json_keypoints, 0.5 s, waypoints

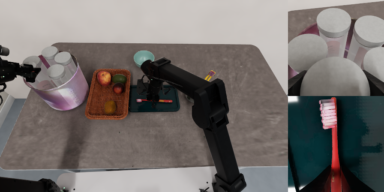R 411 -66 17, -1 9 -100, 99 -12 -2, 10. L 420 407 255, 76 -19 -62, -23 -97 2, 65. Camera 12 8 700, 53 -4 -85, -5 -100 2
{"right": {"points": [412.6, -76.2, 136.1, 396.3, -64.0, 16.9, 426.4, -67.5, 16.3]}, "left": {"points": [328.9, 430.5, 329.5, 410.7, 366.1, 256.5, 430.0, 448.3, 254.4]}}

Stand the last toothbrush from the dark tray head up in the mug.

{"right": {"points": [412.5, -76.2, 136.1, 401.5, -64.6, 16.7, 421.3, -66.9, 16.4]}, "left": {"points": [340.1, 432.1, 300.9, 417.8, 362.0, 224.6, 440.7, 456.9, 223.2]}}
